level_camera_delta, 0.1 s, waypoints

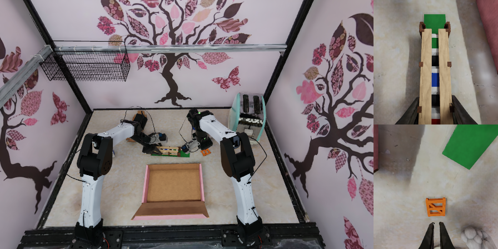R 90 818 548, 14 99 7, -44 -1 90, 9. L -143 851 553, 65 76 -3, -6 0 -100, 39. Camera 879, 0 76 65, 100 0 0

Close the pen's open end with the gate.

R498514498500500500549 L500500500499499501481
